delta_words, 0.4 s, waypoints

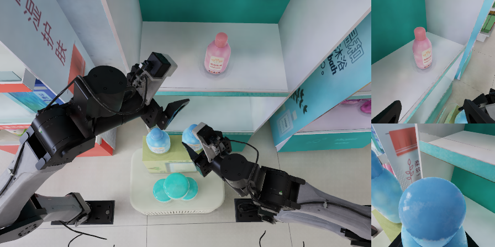R 39 640 190, -63 36 69, 74 -2 68, 54. L -15 489 258, 72 41 56, 61 0 -79, 82. Camera 955, 3 94 34, 100 -3 0

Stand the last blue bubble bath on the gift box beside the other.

R left 8 up 1 near 5 tipaway 1 ccw 3 tipleft 2 close 21 L right 31 up 11 away 48 tipaway 3 ccw 3 tipright 4 close 1
